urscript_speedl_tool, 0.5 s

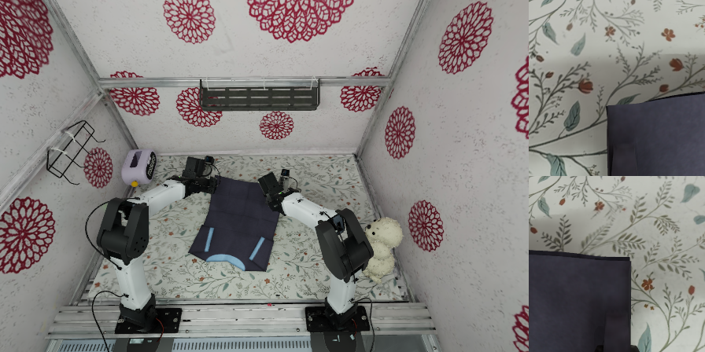R 72 769 550, 16 74 66, 97 1 -25, 11. L -226 779 628, 21 75 63, 96 -3 -28, 11. Camera 875, 0 76 65, 100 0 0

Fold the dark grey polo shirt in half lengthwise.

speedl(in_tool([0.000, 0.000, 0.000, 0.00, 0.00, -0.01]), a=5) # right
rq_move(255) # right
speedl(in_tool([0.001, 0.002, 0.001, -0.01, -0.01, -0.02]), a=5) # left
rq_move(255) # left
